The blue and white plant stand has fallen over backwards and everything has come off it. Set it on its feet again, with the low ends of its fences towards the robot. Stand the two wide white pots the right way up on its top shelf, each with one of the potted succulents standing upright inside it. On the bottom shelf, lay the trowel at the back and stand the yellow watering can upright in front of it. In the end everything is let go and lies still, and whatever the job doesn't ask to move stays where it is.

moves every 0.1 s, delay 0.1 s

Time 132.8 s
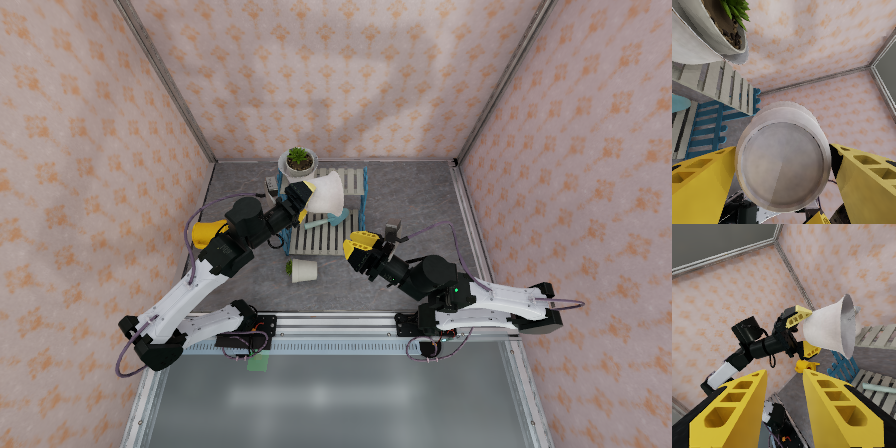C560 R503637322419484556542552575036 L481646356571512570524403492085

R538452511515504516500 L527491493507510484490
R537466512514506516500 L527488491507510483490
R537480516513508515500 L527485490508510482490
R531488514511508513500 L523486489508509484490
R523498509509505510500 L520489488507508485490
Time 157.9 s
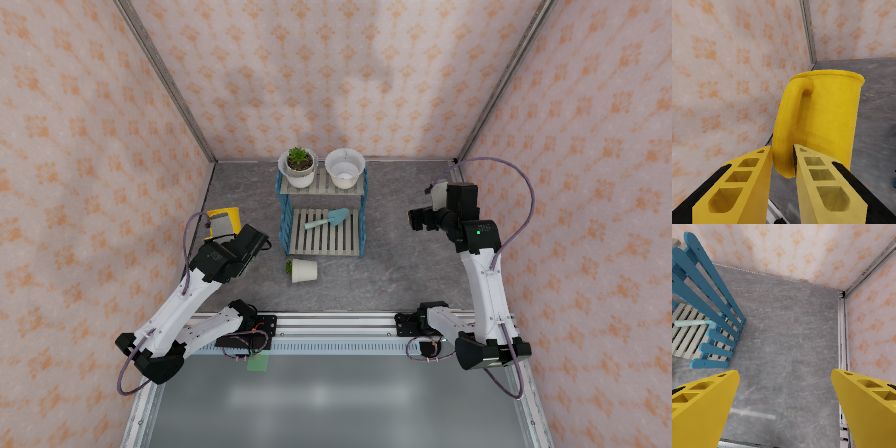C560 R567675361495571570598489517093 L408676342437544564578539549020

R524520489506517508500 L513451510492517527490
R525521489506518508500 L515454510493518527490
R521516492506515506500 L517456508494518527490
R516511495506512505500 L518457507495518526490
R508502499506507503500 L519458505496517526490
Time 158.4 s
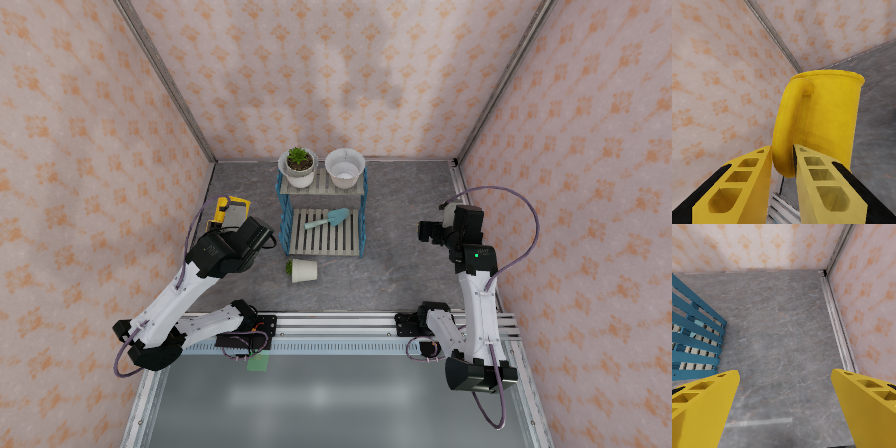C560 R577687355506569572600497495093 L416663346445536575574563524020

R504497501505504502500 L519459504496517525490
R501494502504502501500 L521462503497517526490
R501494502 L522465501497517525490
R501496501 L523472500498516526490
R500496501 L523476498499516525490
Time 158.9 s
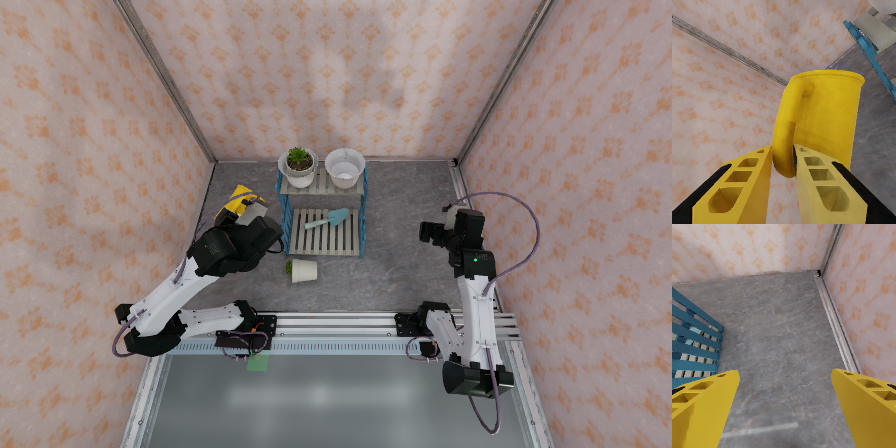C560 R578687355508567574600499490093 L427654348457530585557582500020

R500497500 L522484495499516525490
R500497500 L522488493500516524490
L523494492500516524490
L524499492500515524490
L529506492500515525490
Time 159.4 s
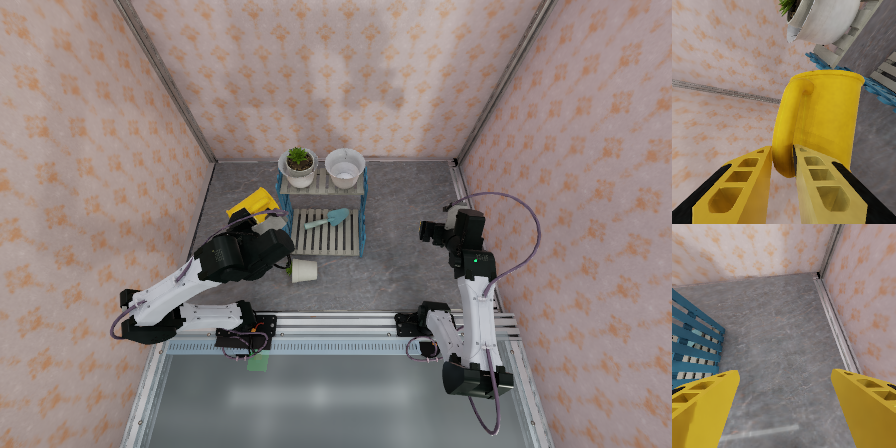C560 R578687355508566575599500490093 L439653346473526593534593484020

L533508492500515525490
L535511492501515525490
L536511492502514525490
L524505494504510519490
L527503495504509518490
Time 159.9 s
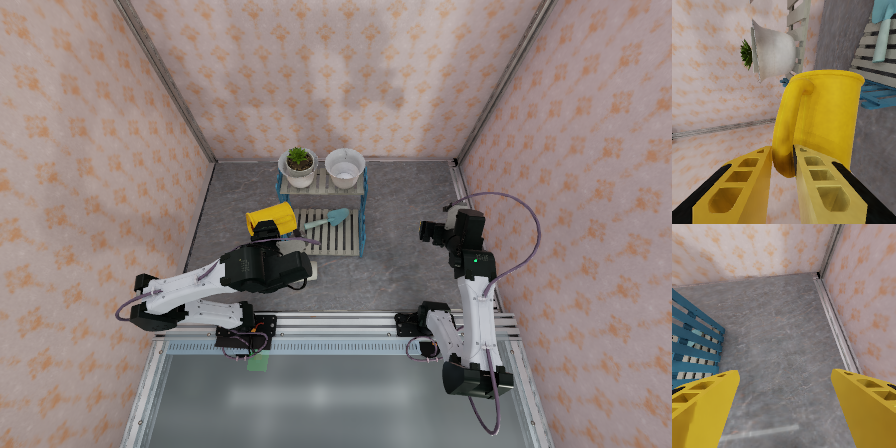C560 R578687355508566575599500490093 L453661342486526596501596474020

L531502495505509519490
L540504496504510522490
L544505497504509525490
L543505498503509525490
L543504497503509524490
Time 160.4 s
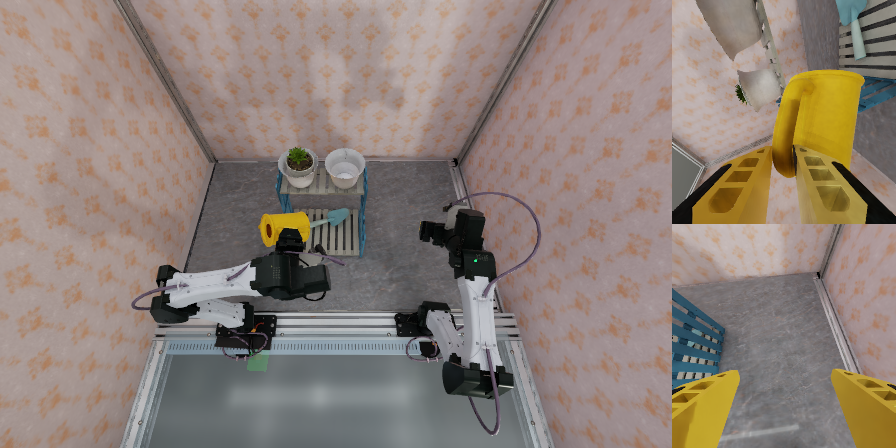C560 R578687355508566575599500490093 L466668340491526596470591472020

L541503497502509522490
L540505497501508522490
L539510501500507523490
L539514504498506524490
L538518506497505523490
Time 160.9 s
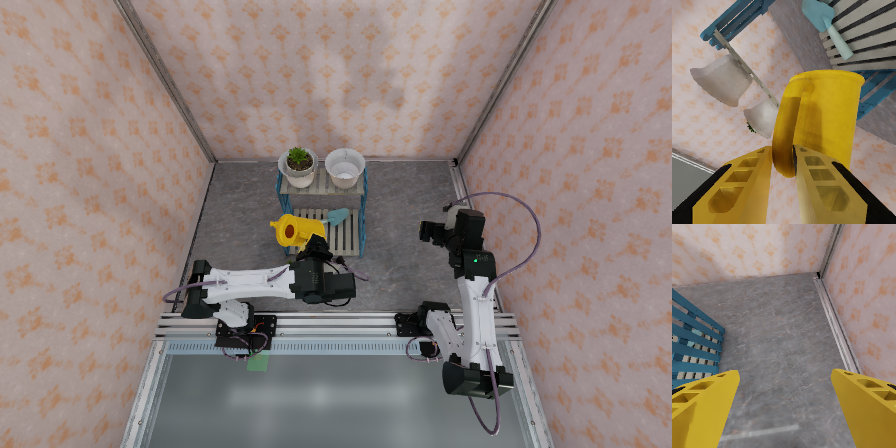C560 R578687355508566575599500490093 L480676340491526596440575474020

L538520508496505522490
L530514507497504517490
L527517510496503515490
L527519512495503515490
L526521512495503515490
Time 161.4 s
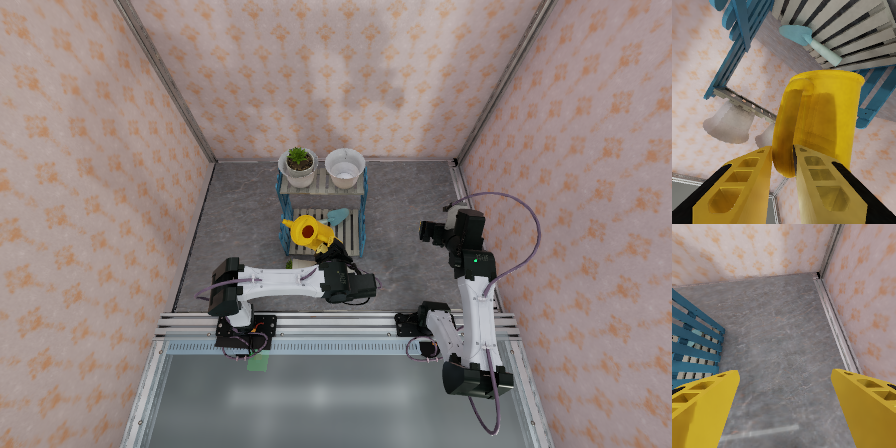C560 R578687355508566575599500490093 L491686342488530595421555472020

L523527515495503515490
L520529518495502515490
L517531521494502515490
L513534523494501516490
L510531522494501515490
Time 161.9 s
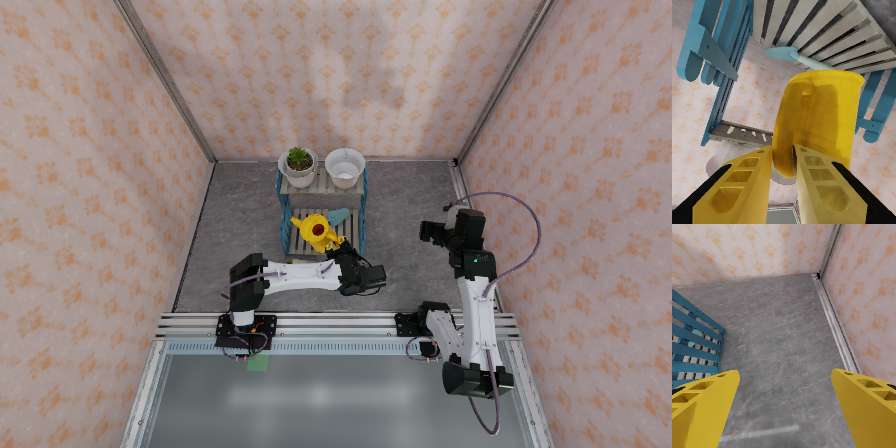C560 R578686355508566575599500490093 L496699349481535592412536468020

L508527519495501513490
L506523516496502512490
L506518512497502510490
L505515510497502509490
L503515508497502508490
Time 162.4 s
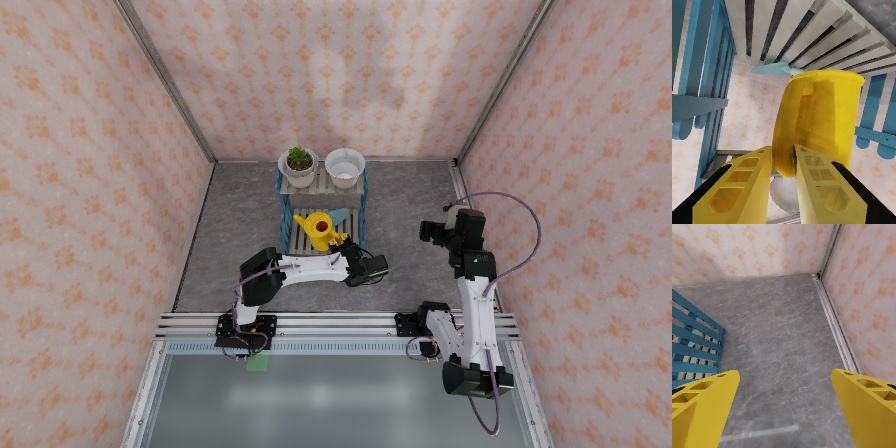C560 R578686355508566575599500490093 L497709356476539589409522466020

L502513507498501507490
L502512506499501507490
L501512505499501507490
L501512505498501507490
L501511506498501507490
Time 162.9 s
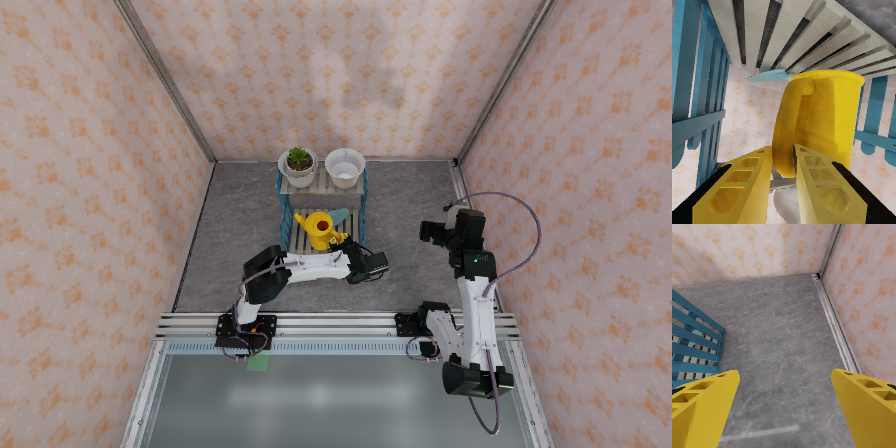C560 R578686355508566575599500490093 L497713358474540588408517465020

L501509505499501506490
L502507503500501505490
L502505501500501504490
L502504500500501504490
L502504500500501504490
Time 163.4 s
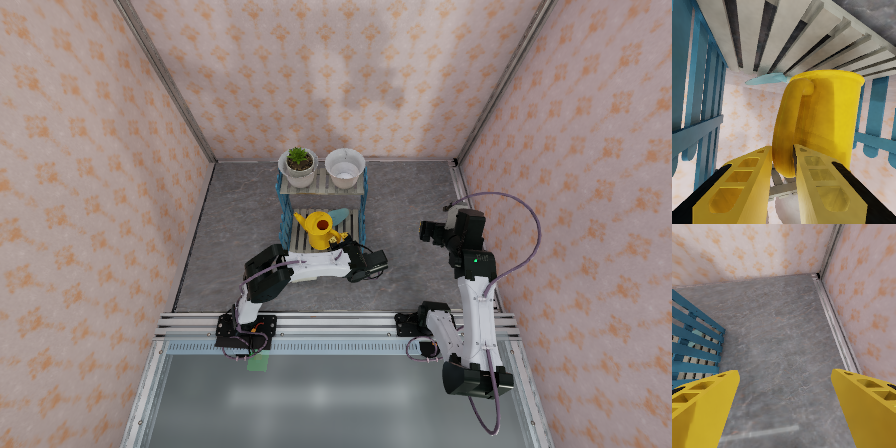C560 R578686355508566575599500490093 L497714360473541587408514465020

L502504500500501504490
L502503500501501504490
hold
L502497500
L501495501
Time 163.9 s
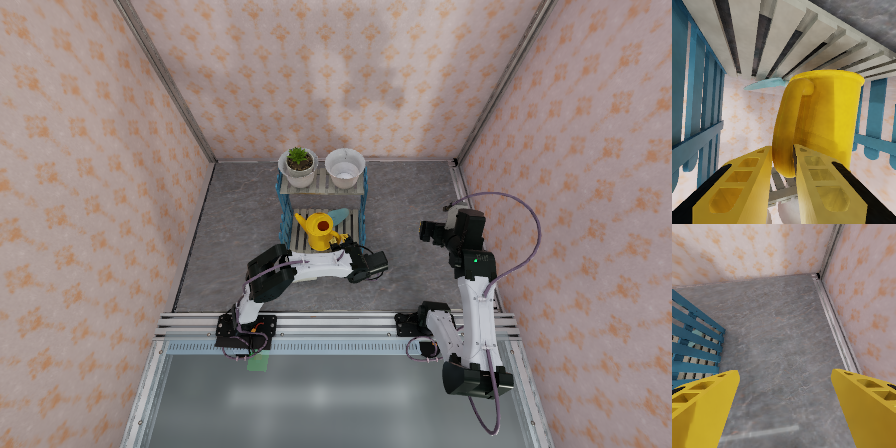C560 R578686355508566575599500490093 L497716360472541587407511465020

L501495501
L501495501
L501495501
L501496501
L500497501
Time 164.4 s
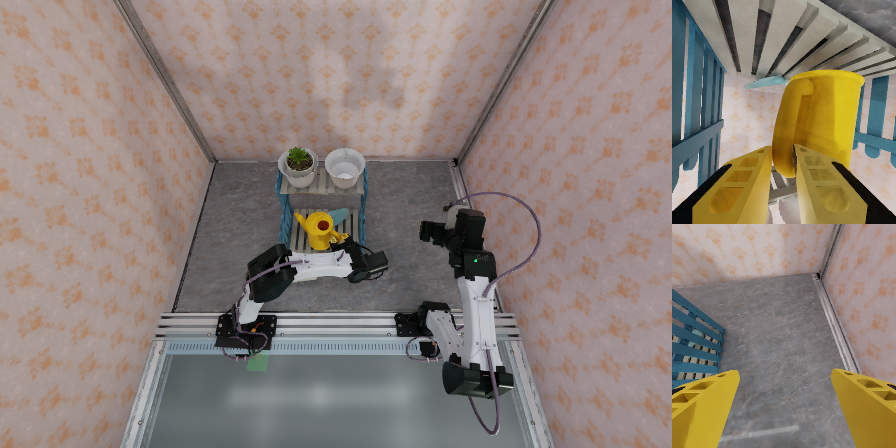C560 R578686355508566575599500490093 L497716360472540587407511465020

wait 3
L499503499
L499507499499499499490
L498512499
L498516499
L498518499
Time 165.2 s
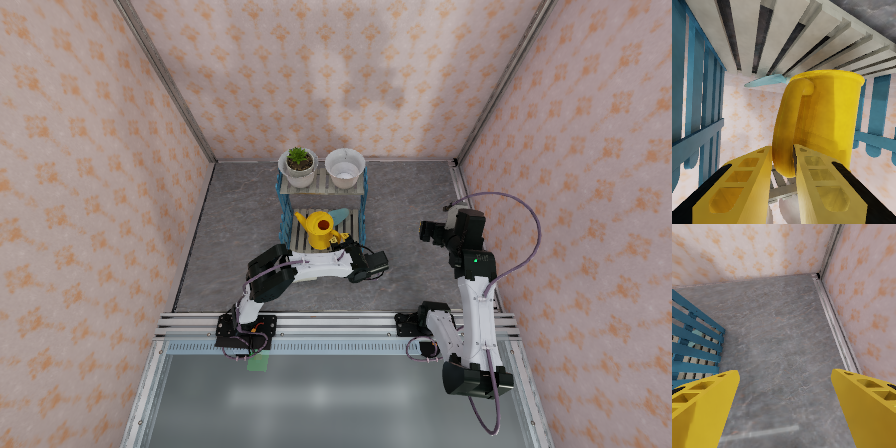C560 R578686355508566575599500490093 L497716360472539587407511465020

L498519499
L498518498
L498518498
L498518498
L498519499
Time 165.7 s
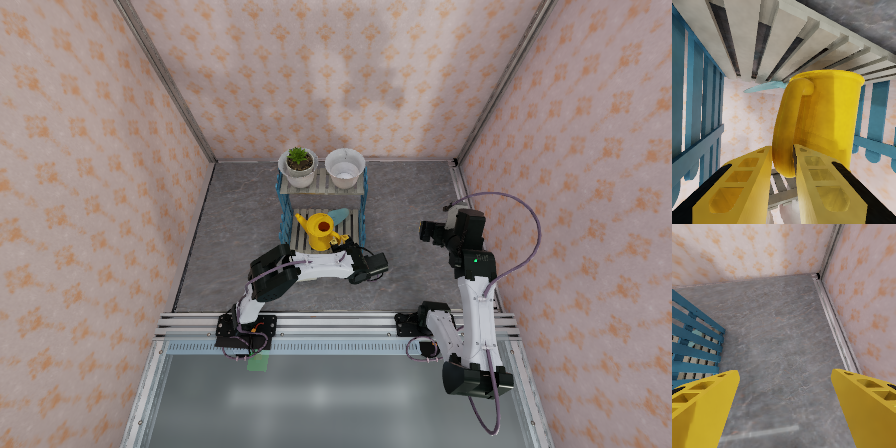C560 R578686355508566575599500490093 L497719360472539587407510465020

L498517499
L498514499
L498511498
L498510498
L497510498
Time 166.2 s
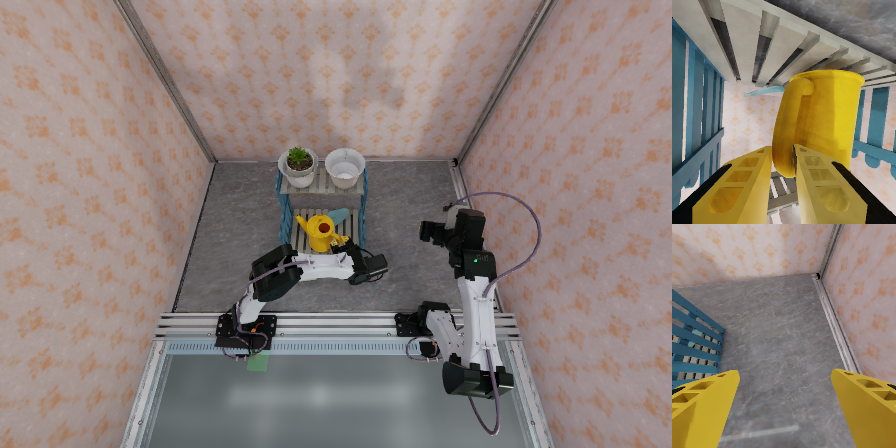C560 R578686355508566575599500490093 L498721360472539587407510465020

L498509499
L499506499
L500504499
L500502499
hold
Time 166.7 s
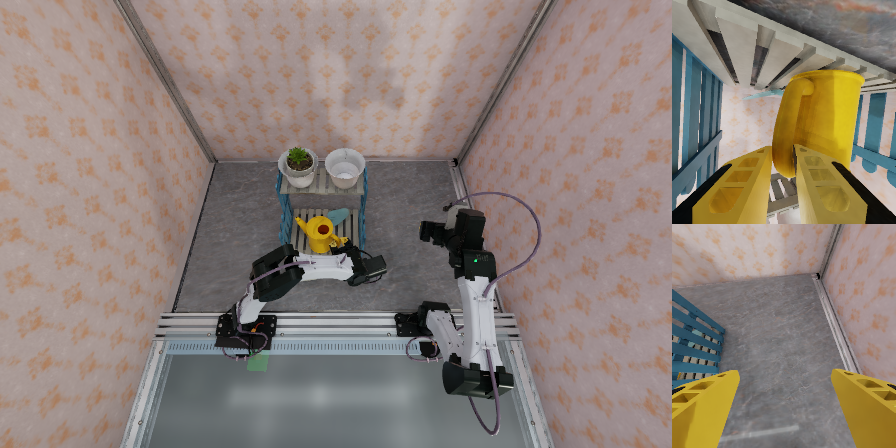C560 R578686355508566575599500490093 L497723360472539587407511465020

hold
L500501499499500500526
L500501499499500500526
L500501499499500500521
hold
hold
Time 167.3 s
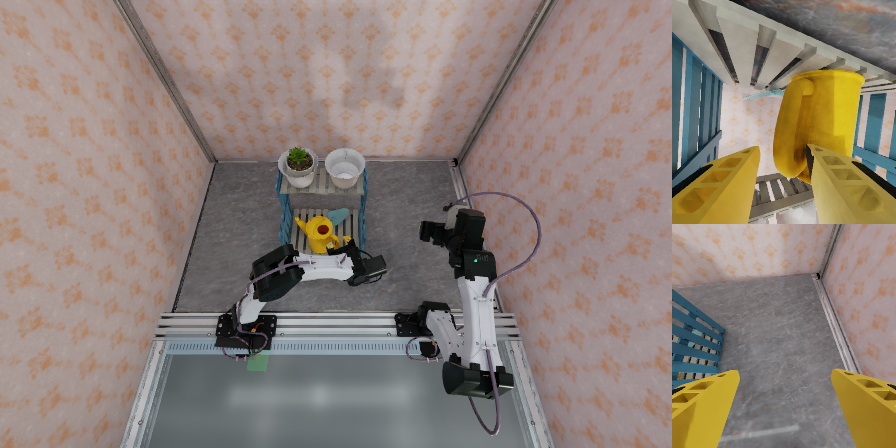C560 R578686355508566575599500490093 L497723360472539587407512465044

hold
R497501501498498500500 L501500498
R493502502497496499500 L501498495
R485502503495492498500 L503495489
R477505504492488496500 L505491484
R472509504488485495500 L509487477
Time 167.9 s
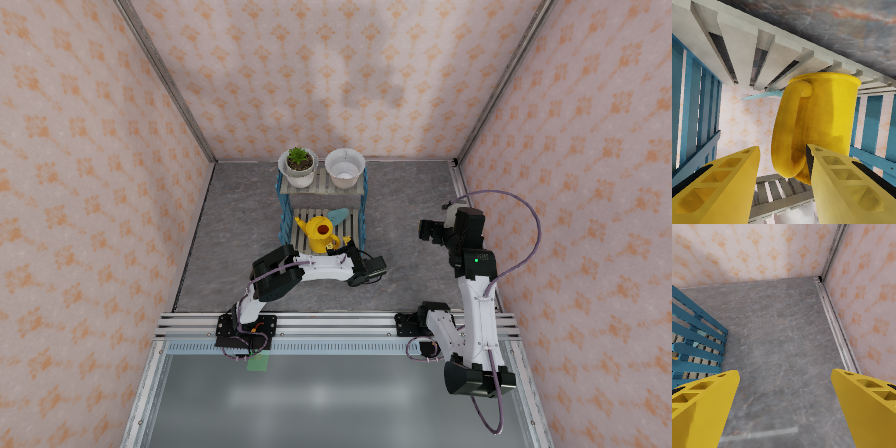C560 R576685356505565576600499493093 L497723359471540587408513464044

R471510503487485494500 L509483474
R471510501487484493500 L505479474499499501500
R470510499487484492500 L502477474
R471511497487485492500 L492469485500495498500
R471509495488485492500 L483462495500492495500
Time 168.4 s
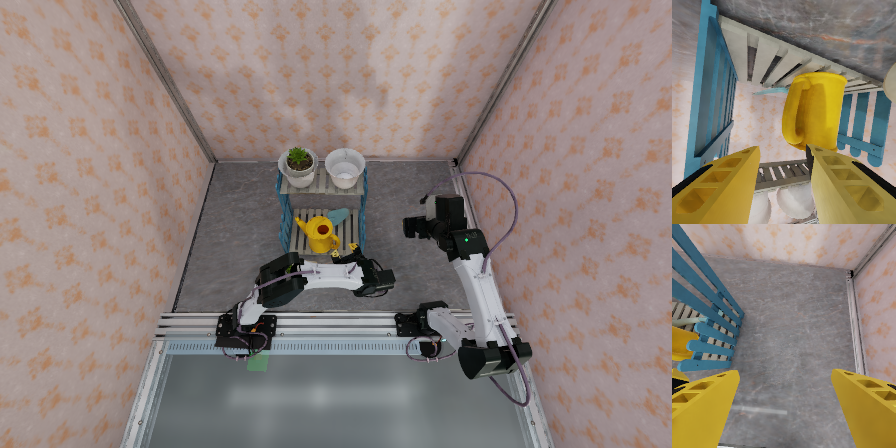C560 R563687360495575566599494514093 L502718349473541587408516465044

R480509494490489493500 L479465501500492495500
R482509493490490492500 L475459507501491491500
R482510493490490492500 L471451513502491487500
R479509493490489492500 L468446516503490485500
R478510493490489492500 L465446516503490485500
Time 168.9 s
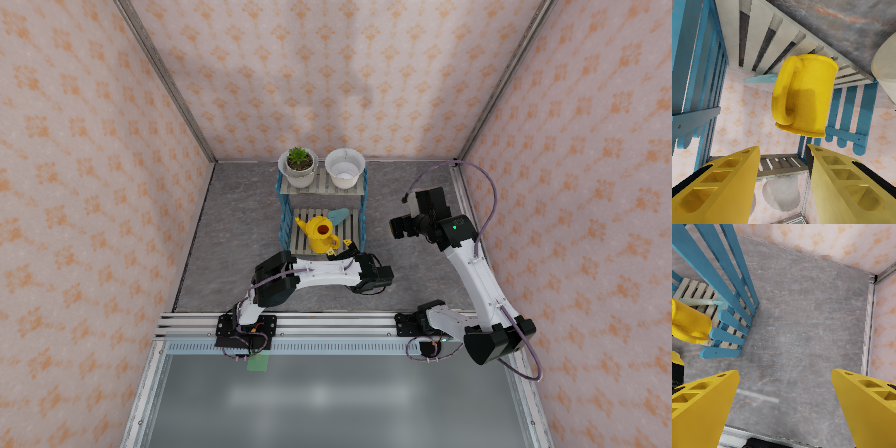C560 R553687361490581558595490529093 L497710351469543585413524456044

R478510491490489492500 L463452514503491486500
R477510491490489492500 L462456513503491487500
R486510491492492493500 L470467507502494491500
R486510490492492492500 L470468506503494490500
R484510489492492492500 L468468506503493490500
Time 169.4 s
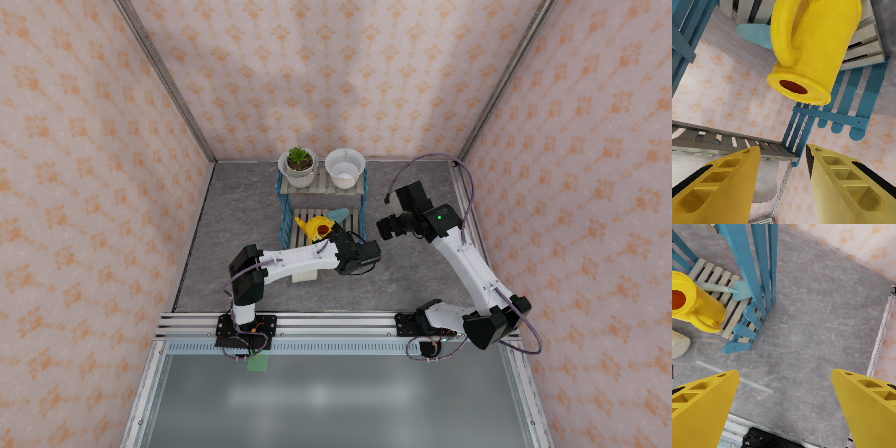C560 R543688360488585551590487542093 L486696357467545583424539448044

R478510490491490491500 L461464508504491487500
R485511491492493492500 L468467506504493489500
R486512490492493492500 L467467503504493488500
R484511488493492491500 L466468502504493488500
R478511488492490491500 L459466504505491486500
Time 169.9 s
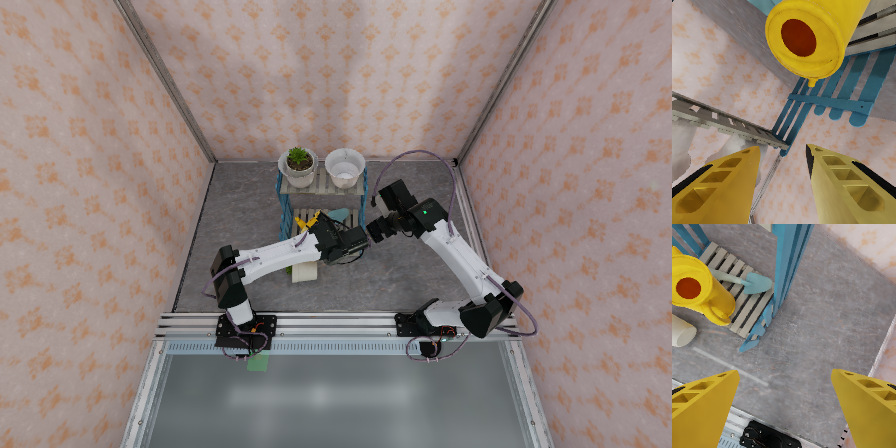C560 R534689359488588546584484552093 L476687360465546581434550443044

R485511489493493492500 L466470502504493489500
R486512489493494491500 L466470499505494488500
R484512487493493490500 L465471498505493488500
R477513486493491489500 L458469498506491486500
R486513488494494491500 L466472498506493488500
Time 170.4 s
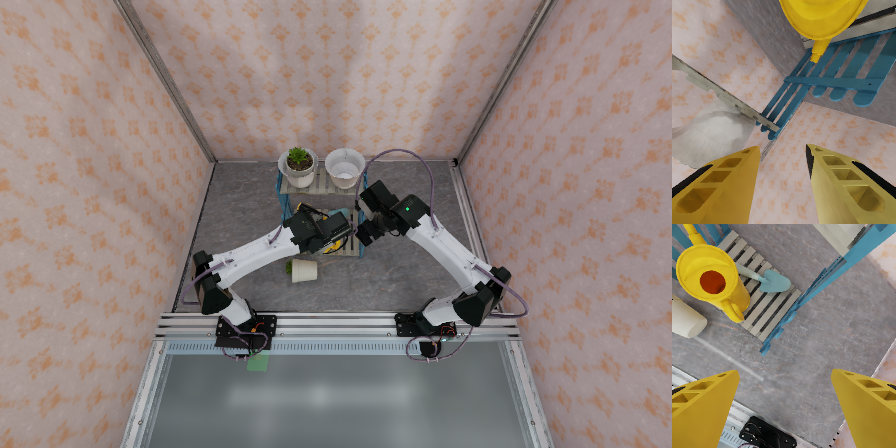C560 R524690358488590541576481562093 L464678362463547580447560440044

R488514487494494490500 L465473495506494488500
R487513487494494490500 L464474493506493488500
R479514486494492489500 L458472493507491486500
R486515487495494490500 L467475493507493488500
R488516486495494490500 L466476490507493488500
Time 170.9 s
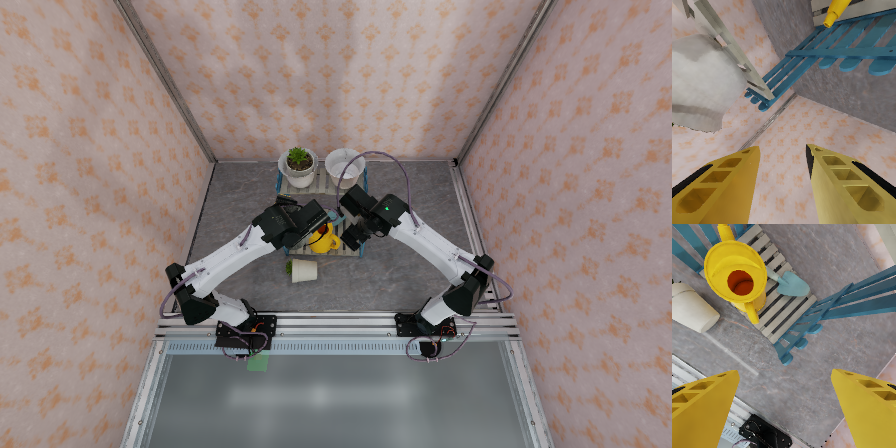C560 R514692355489592538567479571093 L451669362461547579462570440044

R487515486496494490500 L464477489507493488500
R481515485496492489500 L456475487508491487500
R487515487496494490500 L464479488507493489500
R488516487496494489500 L465480485507493489500
R488516486497494489500 L465482483507493489500
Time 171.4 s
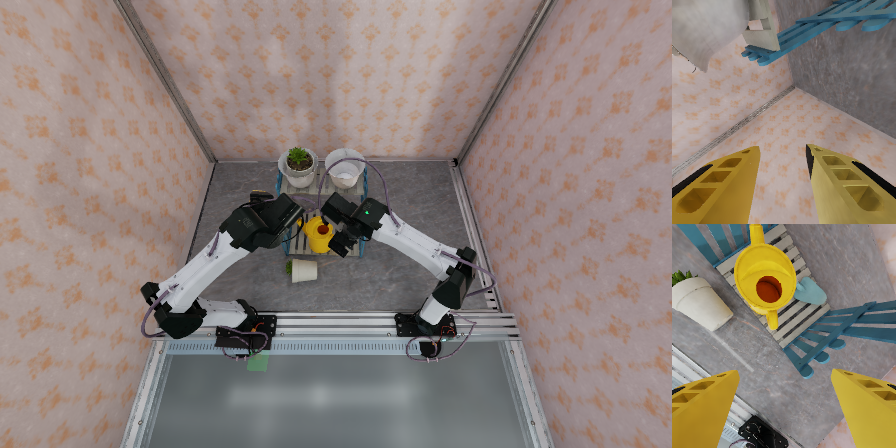C560 R504695352491593536559476577093 L439662359459546579478579443044

R481517484497492488500 L459482481507491488500
R488517486497494489500 L467484483507493489500
R489517486498494489500 L467484480507493489500
R490517486498494488500 L467485478508493489500
R483518484499492488500 L461484475509491487500
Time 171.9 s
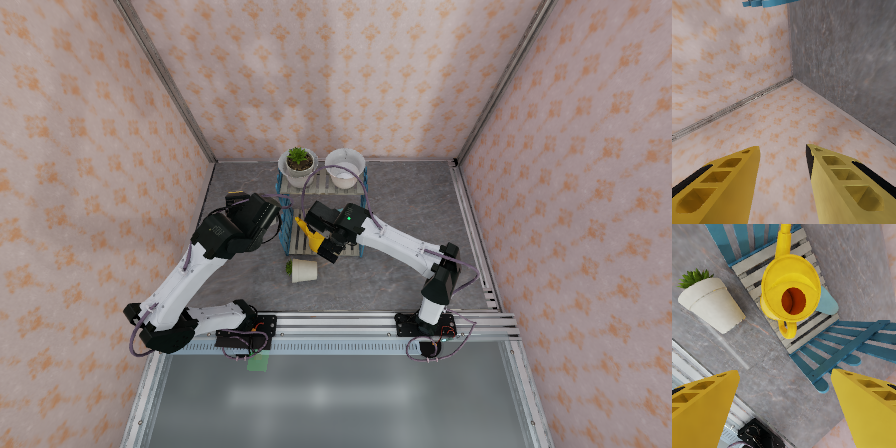C560 R495698349492593535550473582093 L426657355456545577492584446044

R489518486498493489500 L469486479508493489500
R491520485499493488500 L471487476508493489500
R489519486500493487500 L472488474509493488500
R484520484501491487500 L468487471510492487500
R481524482501490486500 L466485464513492485500
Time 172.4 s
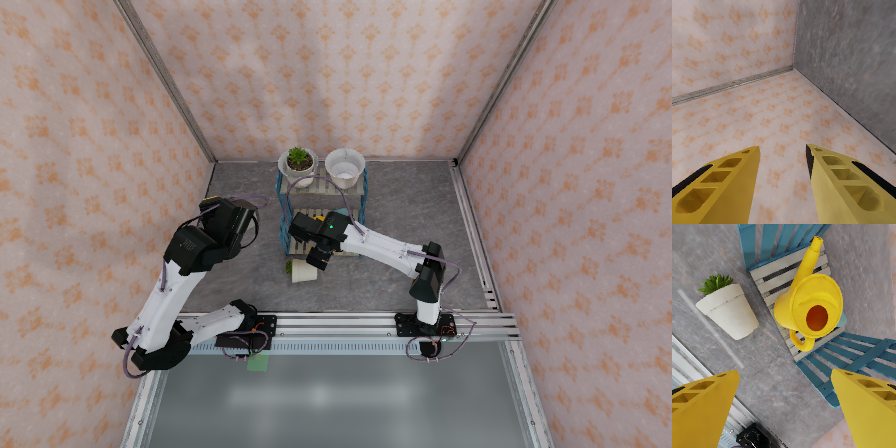C560 R485702345493593537541469586093 L414653347452544576507588453044

R483527481501490485500 L468486460514493484500
R486524484502490486500 L474489464513494486500
R485527483503489485500 L477492463514496485500
R484529483504488485500 L480495461515497485500
R488525486503490486500 L488496470513500487500
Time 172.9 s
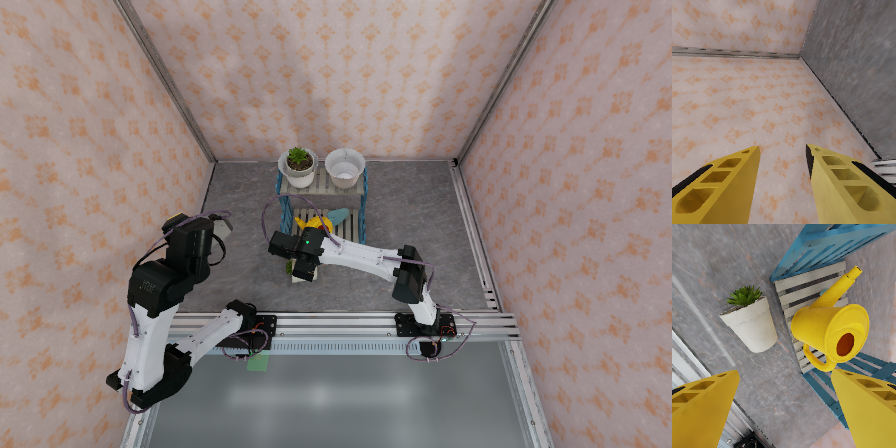C560 R474708338496592539528464589093 L401650332449542576527591468044

R487529487504490486500 L494494473516503487500
R484531488506490486500 L494497472517504486500
R490526491505492488500 L492498475515502488500
R488531489506491487500 L485503466516496484500
R486533490507490487500 L488508466516495482500
